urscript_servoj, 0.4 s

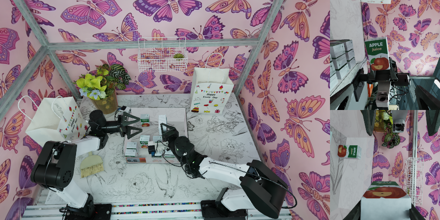R joints 49 76 31 37 20 -87, 308 -40 223, 87 48 -13, 12 5 99, 49. L joints -11 96 45 52 77 -89, 325 74 237, 4 -100 0, -1 0 100, 92. Camera -133 -40 919, 62 -1 -78, -3 -100 -1
servoj([0.8486, 1.3318, 0.5425, 0.6461, 0.3481, -1.5151]) # right
rq_move(118) # right
servoj([-0.1905, 1.6818, 0.7782, 0.9028, 1.3360, -1.5509]) # left
rq_move(2) # left

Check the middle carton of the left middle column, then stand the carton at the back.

servoj([0.8464, 1.3321, 0.5575, 0.6700, 0.3459, -1.5185]) # right
rq_move(148) # right
servoj([-0.1899, 1.6530, 0.7648, 0.8420, 1.3278, -1.5493]) # left
rq_move(0) # left
